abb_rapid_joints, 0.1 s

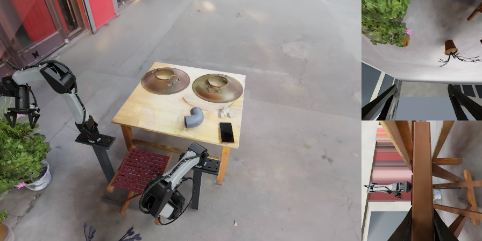R joints 157 177 65 -66 78 -92, -61 -96 360, 58 82 -1, 0 -1 -100, 31. L joints 98 94 80 -78 -39 81, -142 566 655, -61 -12 -78, 25 -97 -5, 92. Camera -657 -395 1408, 70 20 -69, 27 -96 -1
T_ROB_R: MoveAbsJ [157.1,177.5,64.8,-65.8,77.6,-92.0], vmax, fine, tool0;
T_ROB_R: g_MoveTo 30.6;
T_ROB_L: MoveAbsJ [97.8,94.2,79.8,-78.2,-38.6,81.2], vmax, fine, tool0;
T_ROB_L: g_MoveTo 92.2;

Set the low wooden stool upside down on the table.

T_ROB_R: g_MoveTo 0.0;
T_ROB_L: MoveAbsJ [99.2,92.4,79.2,-80.8,-43.5,84.0], vmax, fine, tool0;
T_ROB_L: g_MoveTo 93.2;
